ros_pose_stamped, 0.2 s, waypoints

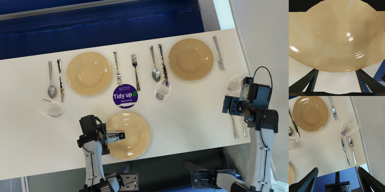R 324 -285 224, 32 -6 -95, -17 -99 0, 92. L 199 288 25, 1 -4 -100, -99 -14 0, 92. Camera 188 97 1196, 18 -1 -98, -3 -100 0
right_pose: {position: {x: 0.3242, y: -0.2849, z: 0.2239}, orientation: {x: 0.983, y: -0.083, z: 0.163, w: 0.016}}
right_gripper: {position: 0.0922}
left_pose: {position: {x: 0.1988, y: 0.2876, z: 0.0254}, orientation: {x: 0.756, y: -0.654, z: 0.017, w: 0.012}}
left_gripper: {position: 0.0921}

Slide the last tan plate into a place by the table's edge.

right_pose: {position: {x: 0.3243, y: -0.2849, z: 0.2240}, orientation: {x: 0.983, y: -0.083, z: 0.164, w: 0.016}}
left_pose: {position: {x: 0.2054, y: 0.2312, z: 0.0205}, orientation: {x: 0.755, y: -0.653, z: 0.039, w: 0.040}}
left_gripper: {position: 0.0922}
